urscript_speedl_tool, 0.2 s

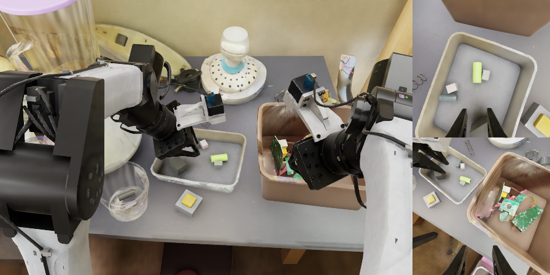R 152 482 336, -27 84 47, 89 3 46, 31. L -26 599 448, 53 84 13, 18 4 -98, 24. Camera 665, 0 78 62, 100 0 0

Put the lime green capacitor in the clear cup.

speedl(in_tool([-0.001, -0.001, 0.003, 0.00, 0.02, 0.00]), a=5) # right
rq_move(170) # right
speedl(in_tool([0.003, -0.011, 0.031, -0.10, -0.05, -0.03]), a=5) # left
rq_move(192) # left
